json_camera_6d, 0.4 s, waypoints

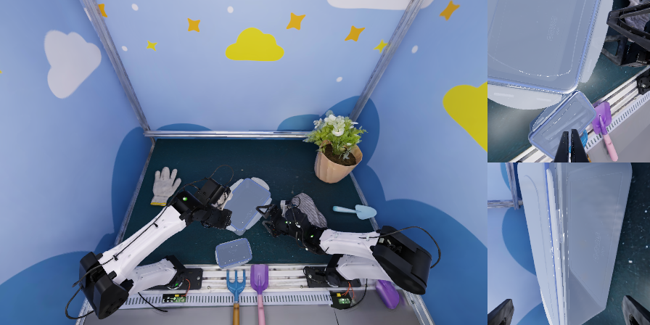R 78 227 845, -72 -16 67, 32 79 53, 91. L -60 224 739, 44 47 76, 85 3 -52, 0. Camera 885, 3 -63 -78
{"right": {"position": [0.078, 0.227, 0.845], "rotation": [0.612, -0.594, 0.521, 0.316, 0.789, 0.528], "gripper": 0.091}, "left": {"position": [-0.060, 0.224, 0.739], "rotation": [0.271, -0.881, 0.387, 0.853, 0.035, -0.520], "gripper": 0.000}}

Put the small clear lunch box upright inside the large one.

{"right": {"position": [0.075, 0.223, 0.846], "rotation": [0.606, -0.603, 0.519, 0.318, 0.782, 0.536], "gripper": 0.091}, "left": {"position": [-0.103, 0.281, 0.719], "rotation": [0.711, -0.688, 0.145, 0.621, 0.517, -0.590], "gripper": 0.000}}
